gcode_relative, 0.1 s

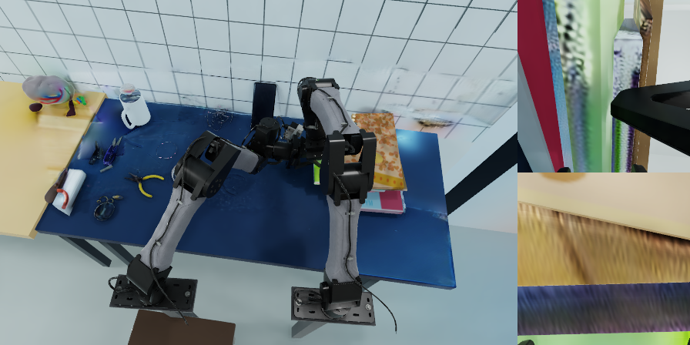R 428 -202 90, -2 -29 -96, -100 1 2, 92. L 426 -194 71, 1 -99 -14, 1 -14 99, 37. Camera -145 -27 862, 53 1 -85, 6 -100 3

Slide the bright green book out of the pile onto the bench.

T2 G91 G1 X-0.3 Y0.2 Z0.0 A0.0 B0.0 C0.0 S35.9
